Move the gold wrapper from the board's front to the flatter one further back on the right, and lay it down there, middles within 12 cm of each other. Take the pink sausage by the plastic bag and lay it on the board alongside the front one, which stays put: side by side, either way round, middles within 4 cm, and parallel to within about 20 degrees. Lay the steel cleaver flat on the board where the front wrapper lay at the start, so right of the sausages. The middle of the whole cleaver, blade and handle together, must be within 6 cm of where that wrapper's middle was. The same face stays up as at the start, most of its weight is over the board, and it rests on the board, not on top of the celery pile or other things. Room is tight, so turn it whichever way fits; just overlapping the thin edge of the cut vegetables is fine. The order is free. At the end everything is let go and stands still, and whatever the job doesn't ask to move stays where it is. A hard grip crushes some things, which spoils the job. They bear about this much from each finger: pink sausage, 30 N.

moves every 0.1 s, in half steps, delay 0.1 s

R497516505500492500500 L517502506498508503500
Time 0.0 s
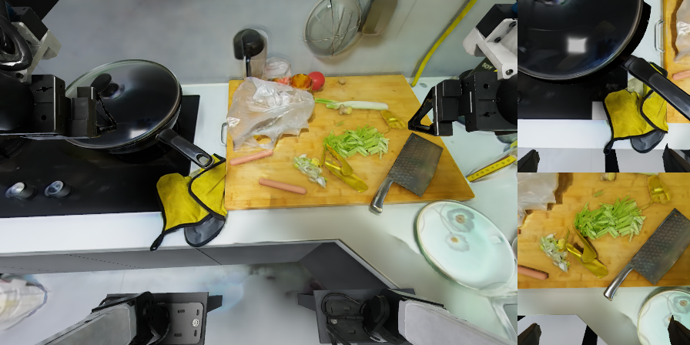C561 R570564304499589546600500502092 L431564303497588547600500505092

R493534507499484502500 L532506513497516505500
R487556513502472504491 L557510522494528510500
R480564516506462506491 L570512528492536512500
R481544507506466506500 L551506524495528511500
R477542506508464505494 L550500525497530512500
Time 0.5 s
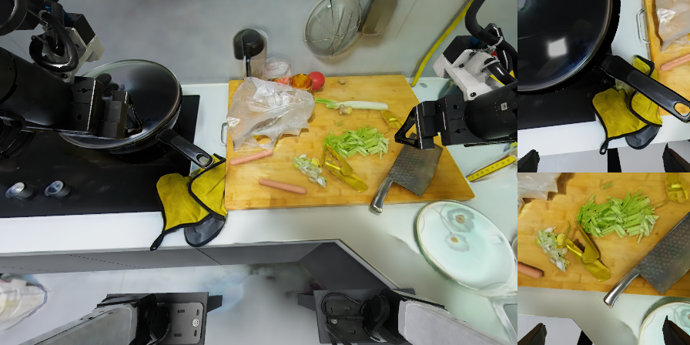C561 R569576306492591542599502514083 L442568307503591541599503487092

R476548515513460506494 L558494528499534513500
R477540509508466505500 L553490525501532513500
R476546508507462507494 L555492526501534513500
R478552516512458508494 L562490530501538513500
R480546513510464506500 L554490527502532511500
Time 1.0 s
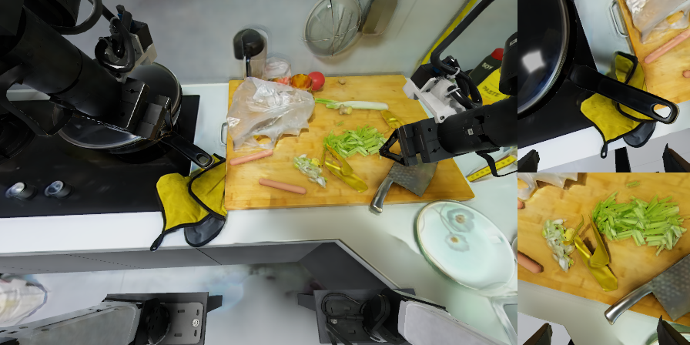C561 R566587309481588543594504533072 L454570311505593536594508466092

R477550514511462509494 L556498527501534510500
R475556517513460509494 L562500530502538511500
R478550512509466508500 L555496526503534509500
R476554511511464509493 L555508529502534511495
R478556516515462510493 L559512533502538511495
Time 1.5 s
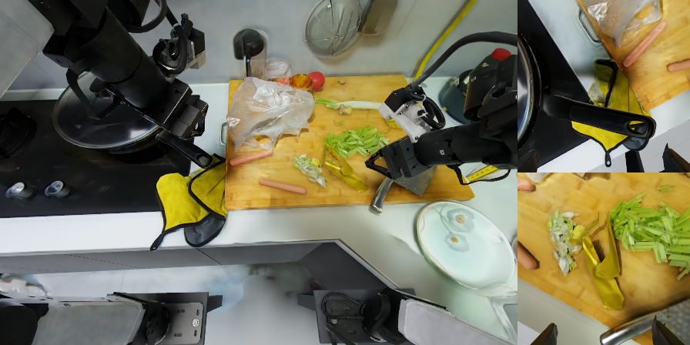C561 R564599312470586542586504551063 L465574315508595531584510447090

R478550512512466510500 L554510530503534509500
R477550509512466510495 L554520535505534510493
R479546515515466510495 L556526536504536512493
R478546512515468510500 L553528532504534512500
R478538508513472509500 L549542534501534513488
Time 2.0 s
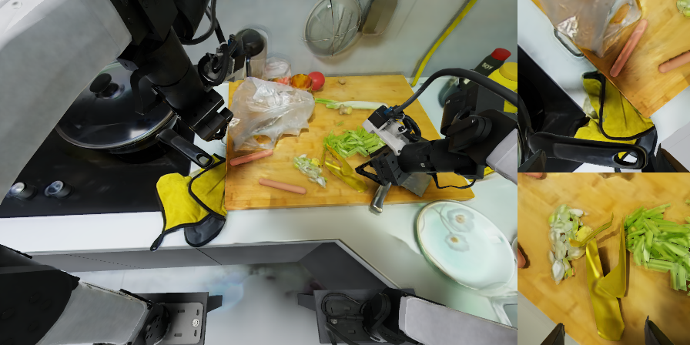C561 R561612314459582541574503568056 L477583321507596525569513429079

R482526505512476508500 L545548534503532514489
R486520507512480508500 L545560529499532516495
R488514507509486508500 L531550518496524514500
R491506503507490507500 L528556516496524514487
R492498502506492506500 L528562520497524515487
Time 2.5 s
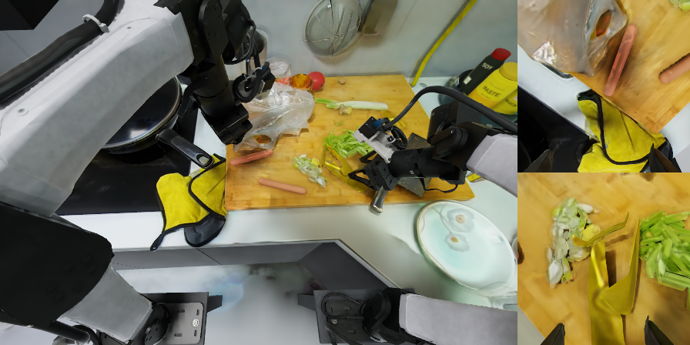C561 R560616315454580540568502573056 L483593325505597523557516419064

R493496503506494506500 L535576520495528516494
R493496503504496505500 L526564512493522515500
R494498501504496505500 L523560512494522513488
R494498501504498505500 L525552516497520512488
L528554516497520512494
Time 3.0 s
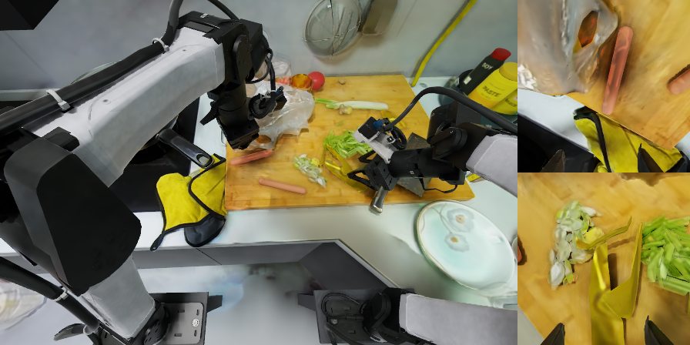C561 R559616315452578541566502575056 L488606328500598518544517412047

L525552513497520512500
L520540513499516509500
L515522510501512506500
L513520509500512504494
L516520508500512504494
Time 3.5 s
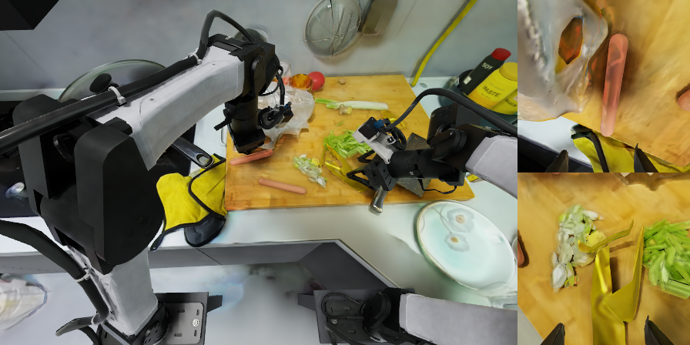C561 R559616315451577541566502575056 L490613330497599516537516409043

L518522509500510504500
L520518510502510504500
L519514512502510504500
L517512514502510504500
L516512513502510504500
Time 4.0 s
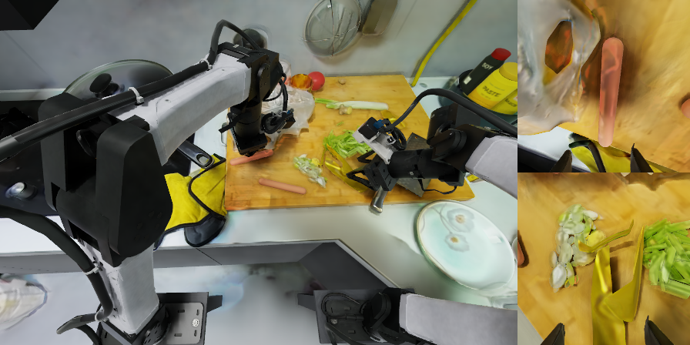C561 R559616315451577541566502575056 L491618330494599513534514407042

L516504513504508500500
L515496514506506499500
L516494513506506499500
L514494511506506499500
L514494511506504499500
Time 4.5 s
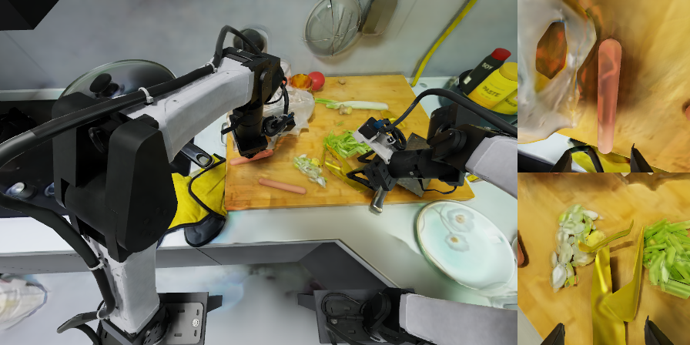C561 R559616315451577541566502575056 L491619330494599513533515407042

L514494511506504499500
L512494508
L509494508
L506496506
L501498506
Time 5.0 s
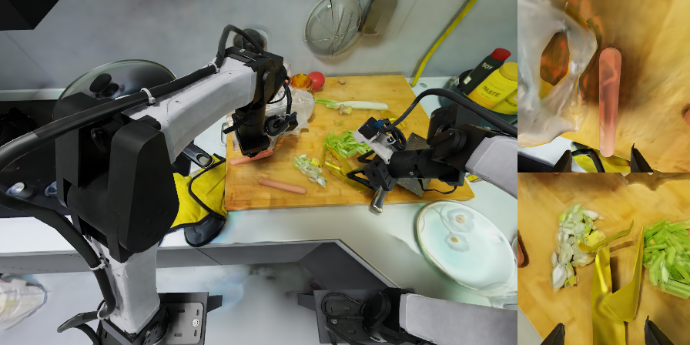C561 R559616315451577541566502575056 L493618331495599516531516406042

hold
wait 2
R502518497498498499500 L499514494
R505536492498494499500 L497530491
R504548486498494499500 L490544479
R503550485497492501500 L483550468493498503500
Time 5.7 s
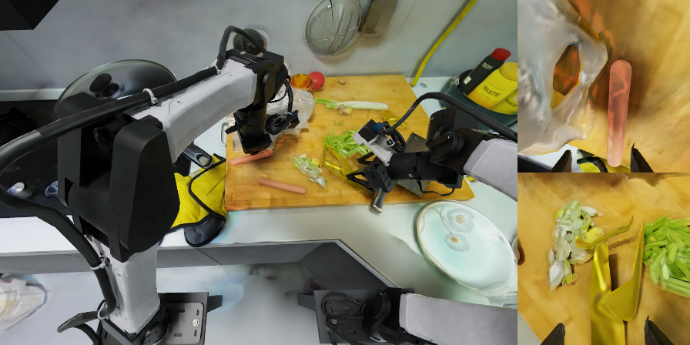C561 R560620315452577541566502575056 L494621333496598518531518407042

R498532489497494501500 L487530472494498501500
R497528493500494500500 L489522476
R497524498 L493516481
R496526495 L490518479
R497524498 L492514483
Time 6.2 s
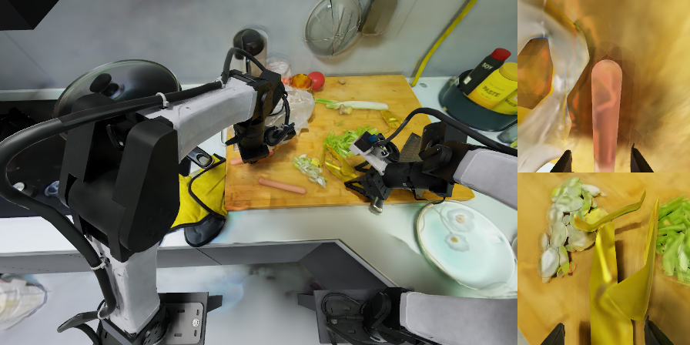C561 R560625313452578540565501576056 L493628331496598517531518407042

R497522501 L495514485
R496518502 L496512488
R497516505 L496516488
R496514509 L497518491493498503500
R496512509 L497518491493498503500
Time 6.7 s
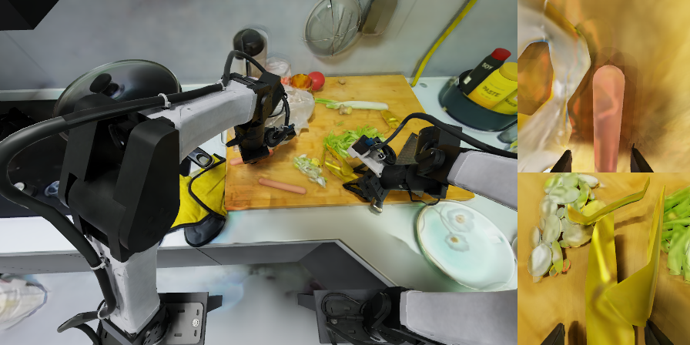C561 R560628314451578540565502576056 L493629332496598518531518407042

R496506507 L498516492494498501500
R496500507 L500506493
R496498507 L500502493
R496498507 L500502493
R496498507 L500502493
R497498508 L499502494
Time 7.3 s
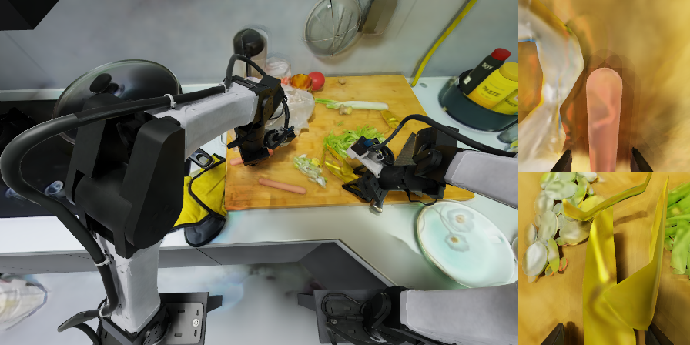C561 R560630314451578539565503576056 L493630331496598517531517406042

R500496507 L499502494
R500496507 L499502494
R500496504 L499502494
R498496503 L499502494
R498496503 L499502494
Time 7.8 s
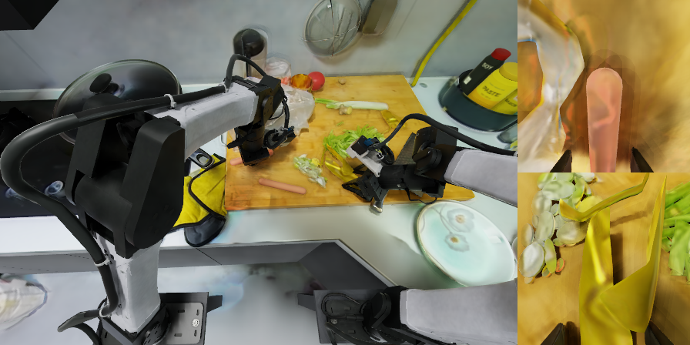C561 R561629315451578539565502576056 L493630331496598517531517407042

L498502496
L498502496
L498502496
L499502497
L499502497
L499502497
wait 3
R501500498500500500495 L499502497499500502495
R501502498499500502495 L499502497499500502495
R501502498499500502492 L498500499500500500492
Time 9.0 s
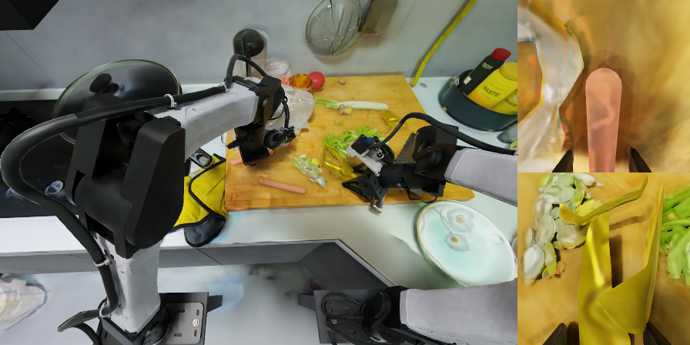C561 R560629315451578539564502577050 L493630331495599516531517407036

R501500498500500500492 L497500501500498500492
R503498499500500500492 L497500501500498500492
R503498499500500500492 L497500501500498500492
R503498499500500500492 L499500502500500500492
R501500498500500500492 L499498502500500500492
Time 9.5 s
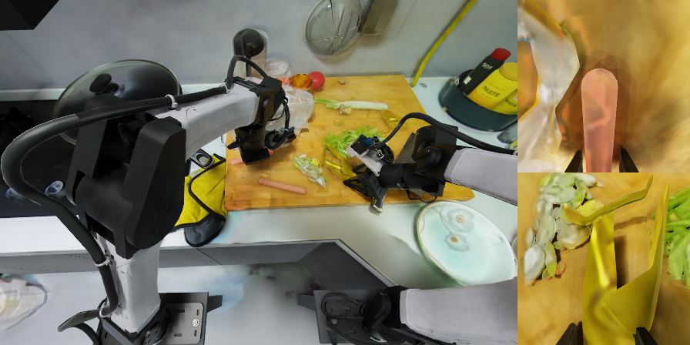C561 R560629315450577539564502577036 L493631331495599516532517407023

R500500500500500500492 L498498503500500500492
R498500499500500500492 L499498502500500500492
R498500499500502500492 L498498503500500500493
R501500498500502500495 L498498503500500500495
R501500498497502501495
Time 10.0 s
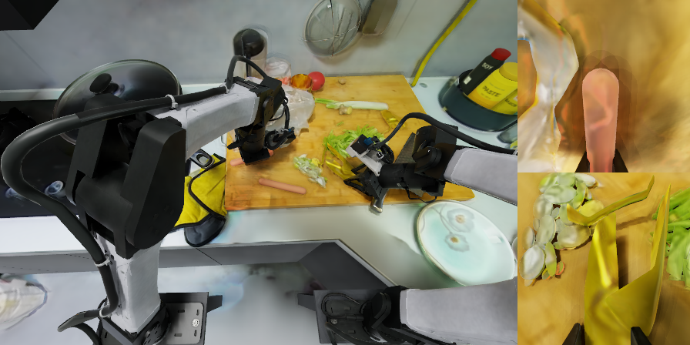C561 R560629315450577539564502577032 L493631331495599516532517407014

R499500497497502501506
L501498503
R502476501 L503480499503500499506
R500454500 L505462496
R508424510 L505434496
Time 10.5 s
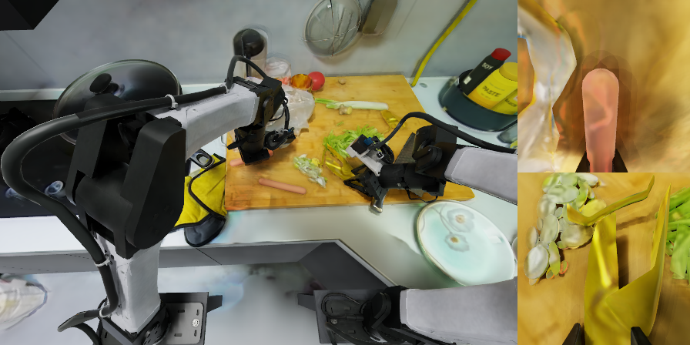C561 R560628314449578536564506577032 L493630329494599514531515406013

R516404522509504497500 L509406501507500497500
R538424544510508495500 L523396508512504493500
R555450555506514494500 L532398506513510491500
R564476556500516496500 L535406501510514492500
R567498555495518497500 L544422495508520491500
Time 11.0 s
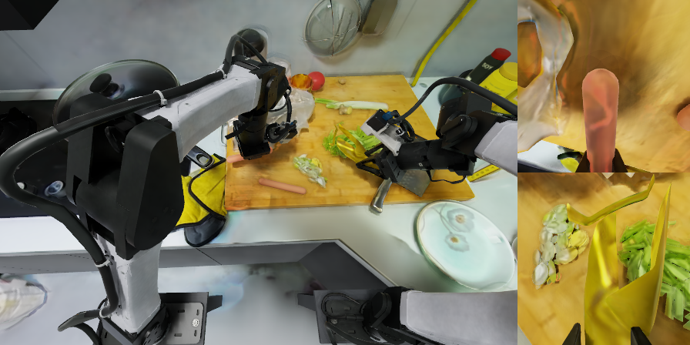C561 R566613322452577543567501574032 L493619327491599509529511405013

R571508553495520497500 L550440492505528492500
R576512556495522497500 L554456482501534491500
R558510540495516497500 L545466489501528491500
R557510541495516497500 L544476488498528492500
R562508547496518495500 L546484484496530495500
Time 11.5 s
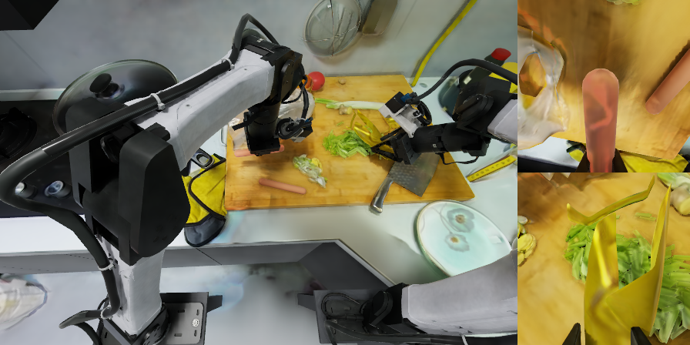C561 R577613332457578546574502567032 L499612324495599509516510402013

R574510555495520497500 L553490480494536494500
R559512538495518497500 L546496484494530494500
R559514538495518497500 L544496483494530494500
R563512546495518497500 L546496484494532494500
R576512556495522497500 L553496480493536493500
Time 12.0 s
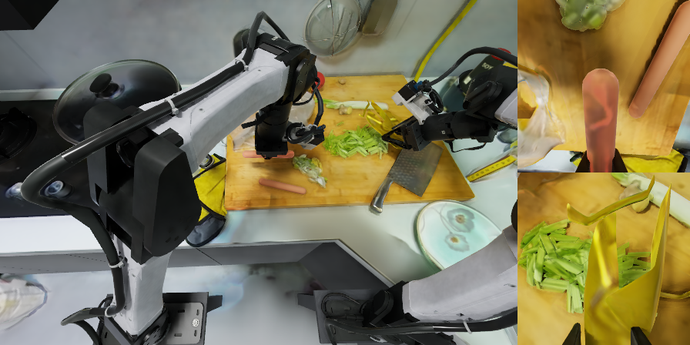C561 R588613343462578550581501559032 L505612321496600505499505400013

R560516536494518498500 L547496483494528494500
R558516535494518498500 L543502485495526492500
R565514544496518500500 L541508484495526492500
R577514554497522498500 L542512482494528491500
R560518536494518498500 L539510484495524492500
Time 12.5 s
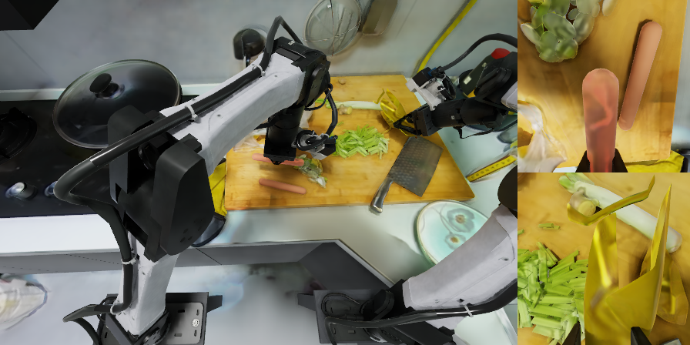C561 R601614354468578554587501549032 L511614317497600500483500402013

R558518535494518498500 L531516489495518492500
R563516543496520500500 L524522492497514493500
R577516554498522499500 L522530492499512494500
R561522535496518500500 L518530488498510496500
R561528535496518500500 L513534484495508497500
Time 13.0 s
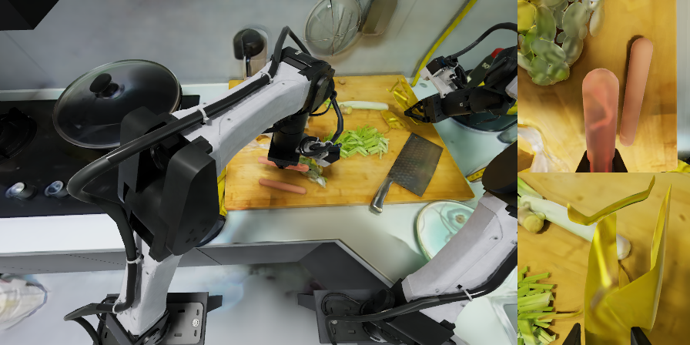C561 R611614363473577558591501542032 L513617316499600500477500403013

R563530538496520500500 L512534489498508496500
R567532543496520500500 L509534489498506496500
R550534525494516501500 L508522488497506498500
R536544514496512500500 L509522489498506496500
R526548507496510500500 L511524490498506496500
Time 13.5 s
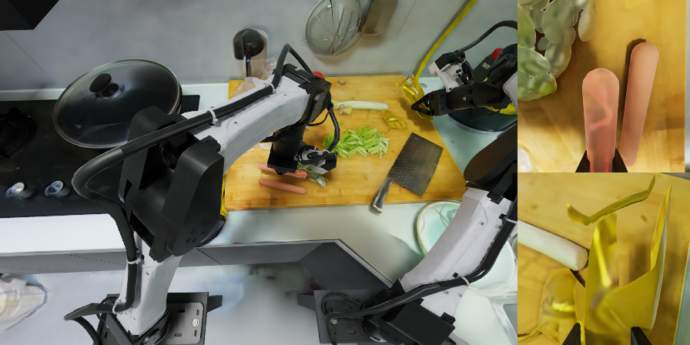C561 R619617369476577559594502534032 L514623316499600499476499403013

R526552507497508498500 L509528489498504496500
R524554503494508498500 L509524489
R520554499494506498500 L513520491
R518550497494506498500 L513516494
R515550495494506498500 L515516495
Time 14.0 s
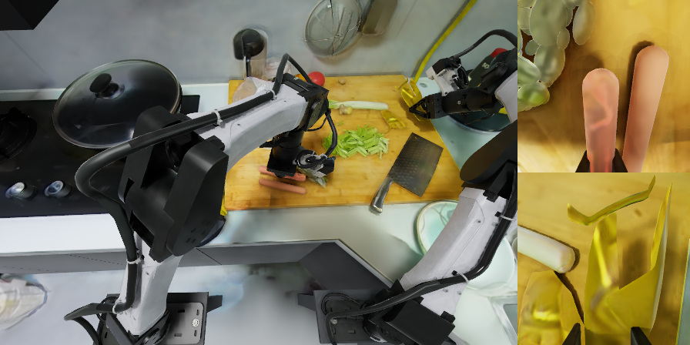C561 R621621372478576561595501533032 L514627316499600500476499403013

R513556491493504500500 L517518496
R510560488492504502500 L517518496
R512556489493504500500 L517518496
R509550489493504500500 L517512496
R509542489493504500500 L517508496500504496500
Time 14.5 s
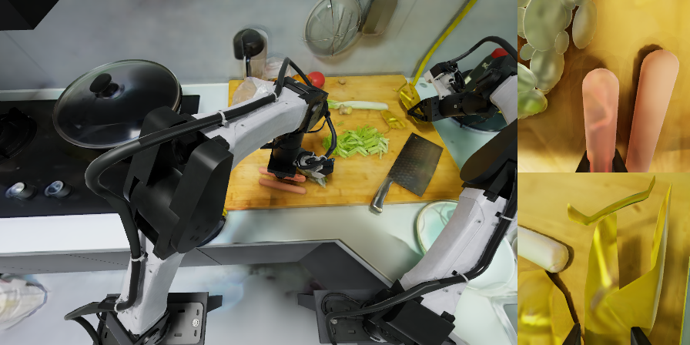C561 R621624372478576561595501532032 L514629316499600499476498403013

R508536491493504500500 L517506496500504496500
R510534492493504500500 L515506495
R510534492493504500500 L513506494
R510532492493504500500 L515506495
R506524494 L512506493
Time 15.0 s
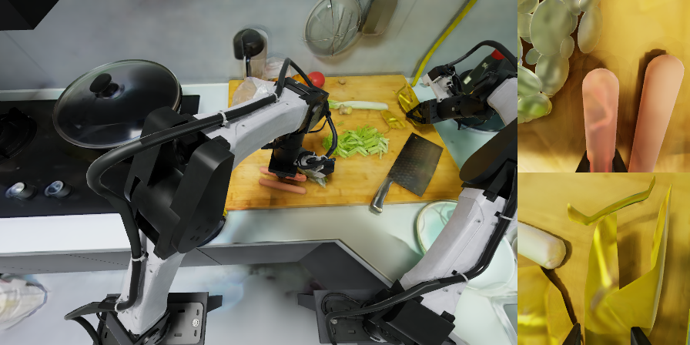C561 R622628371479578559595502531032 L515629316500600500476500403013

R504512498 L506504494
L502504497
L499504497
L499504497
hold
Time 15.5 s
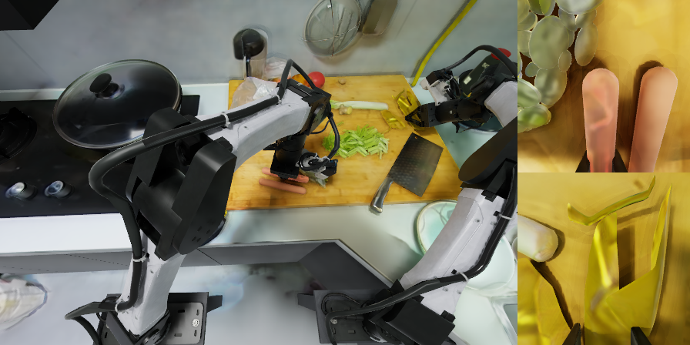C561 R622629370479578559595502530032 L516629316501600499475499403013

hold
hold
R500498500501500498514 L500500500500500500514
R500498500501500498510 L500500500500500500513
R498498499500500500505 L500500500500500500507
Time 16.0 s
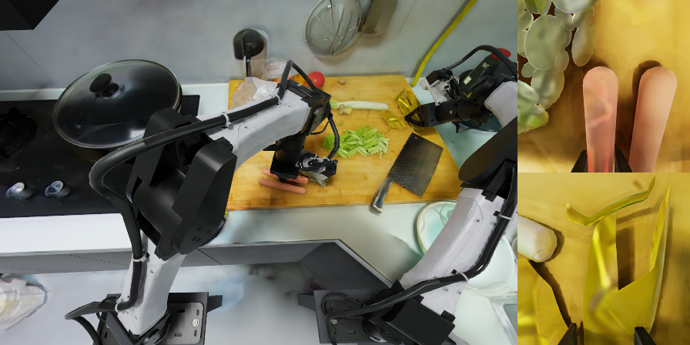C561 R623629371480578559595502530043 L516629316501600499475499403026

R497498498
R497498498
R497498498
R497498498
R501490506 L501496503
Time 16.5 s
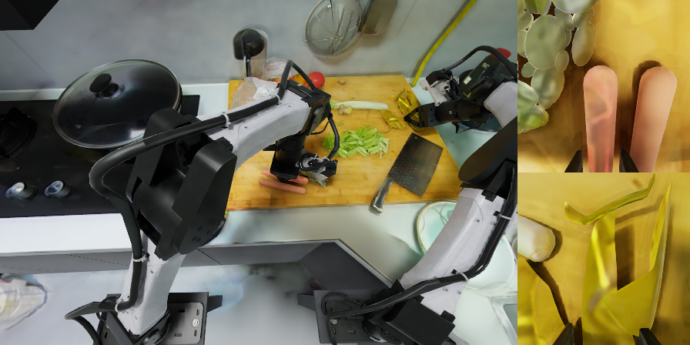C561 R623630370480578559595502530043 L516629316501600499475499403026

R504484512 L504492505
R506470516 L507484507
R507460519 L511476512
R506444513 L512460515
R503432509 L512450515
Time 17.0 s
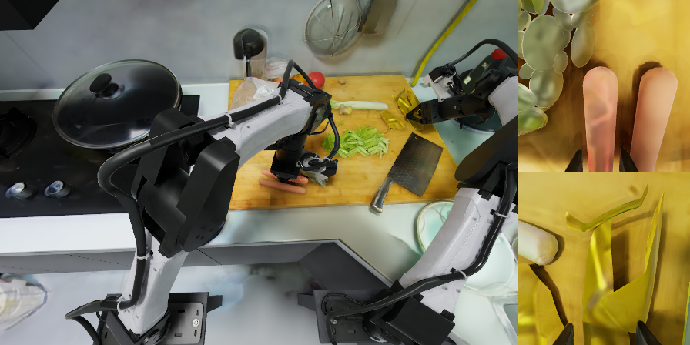C561 R623625371479579557595504530043 L516628316500600498475498403026

R500416504 L510436514
R496406500503502499500 L511426512
R482412479493510503500 L506412513505494496500
R474424462486518503500 L500402514506490494500
R464448441477526506500 L487400516509476494500
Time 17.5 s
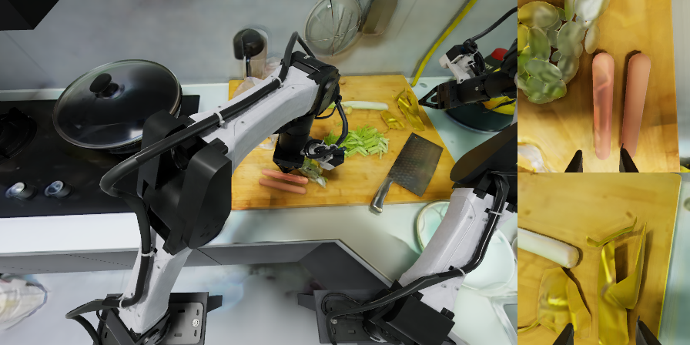C561 R621613367478582553596509526043 L516615316499600497475497403026

R456438431478530505500 L478404519513464491500
R464432456488522500500 L479434518510468495500
R465438458489522498500 L469434518512460493500
R461458446483526501500 L462426518514454493500
R469468456486522500500 L464430515514460493500
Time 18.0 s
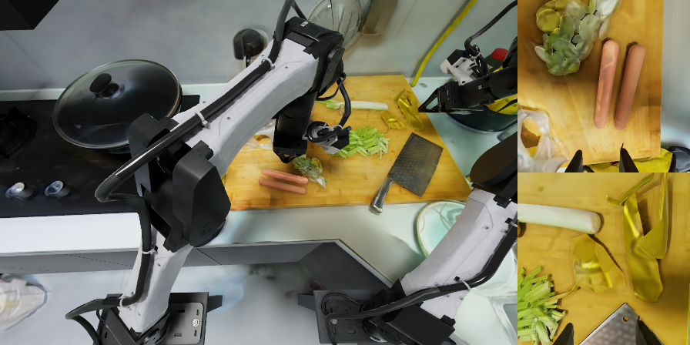C561 R613610353481590539598519506043 L513606318500600499493499400026

R467462455487524499500 L460418515518458490500
R462462445481528500500 L454414513521454490500
R469464456487522499500 L459428509516462494500
R466464452488526497500 L455432511516458494500
R462472440483528496500 L451436514516452494500
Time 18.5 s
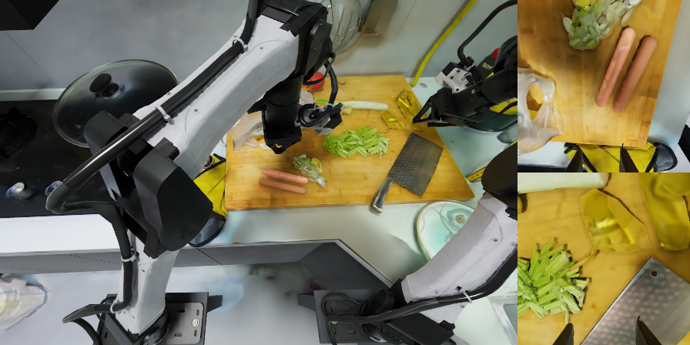C561 R606609342483595528597521488043 L509598319504600503514503401026

R472472456489524495500 L455442511513460494500
R469474456487526494505 L452434512516456494500
R465482444482530495505 L449432512517454492500
R470482454486524496500 L456440510516460494500
R469482452485526493500 L453436510516458494500
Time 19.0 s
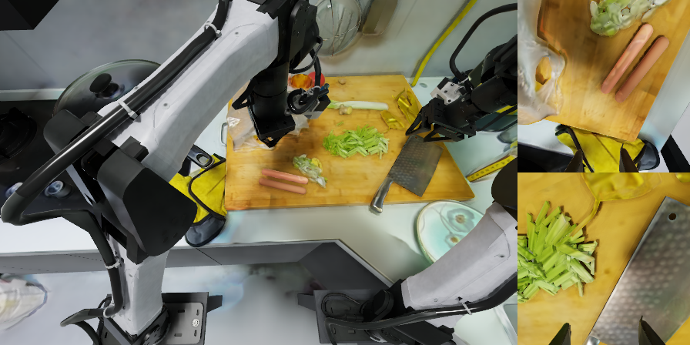C561 R599611332486598516593518469047 L503592320506599508536505407026

R466488442484530492500 L450434511517454492500
R471486453488524492500 L454442509514460493500
R470490450487526491500 L450438508514458493500
R470496447485528490500 L452438507514458493500
R472496451488526490500 L455444507513462494500
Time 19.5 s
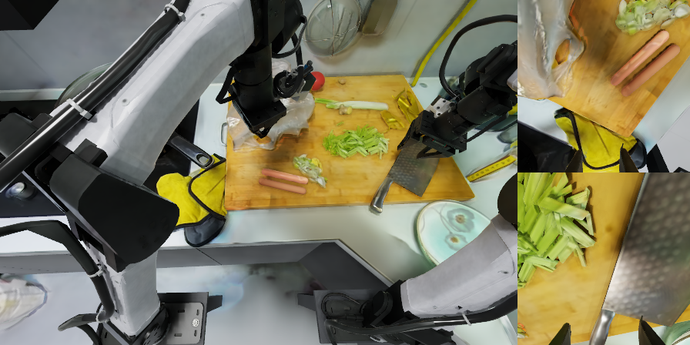C561 R592614320488599504587512453047 L498588322508599512555506417026

R478494460490524489500 L461446506513468494500
R484494466493522488500 L466448502513474494500
R485494471495518490500 L467448500514478497500
R486492477497516491500 L469450499514482497500
R489490484499512490500 L471456500511484498500
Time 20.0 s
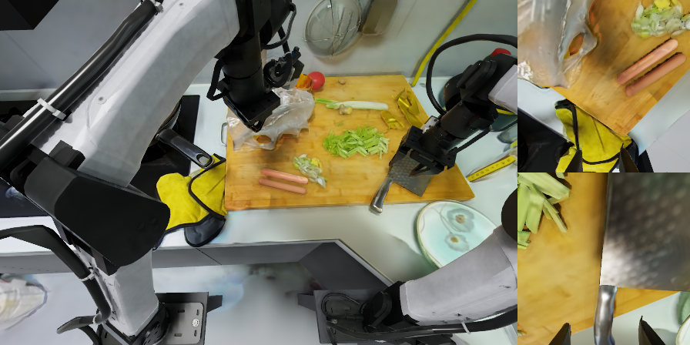C561 R587617312491599495581505441047 L496585322509599515563506423026

R495484492502508489500 L471460500511486498500
R498484496504506491505 L474460500510488499500
R498484496504506491505 L475460498512490500500
R495486492503504492500 L477460499512490500500
R493486493503504492500 L477460499512490500500
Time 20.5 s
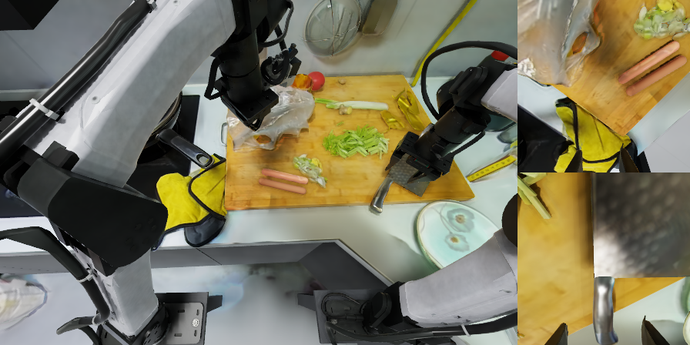C561 R586618310492599492578502437051 L495584323509598515565506424026

R494486491503504492500 L479464499510492499500
R497484498504504491500 L484474502507494500500
R501482503505502492500 L493486503
R502482504507500493500 L500496504
R502482504507498493500
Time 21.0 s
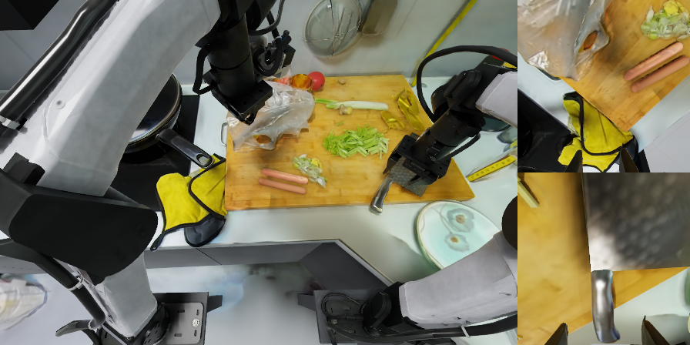C561 R585619309492599491576500435051 L492580322508598520568509427026

R502480504507498493500
R503480507507498493500
R503482507506498494500 L502504501
R502490504 L502504501
R502496504 L502504501
